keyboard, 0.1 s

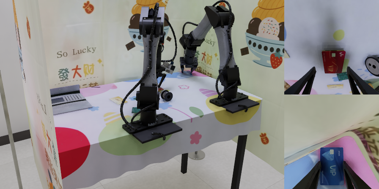R 273 509 1659, -1 88 48, 100 0 2, 52. L 62 478 1346, -2 100 -2, 48 -1 -88, 75. Camera 523, 0 37 93, 100 0 0

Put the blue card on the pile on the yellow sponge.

R> a3 r6 s4 q3 x5 L> a4 r2 s4 q3
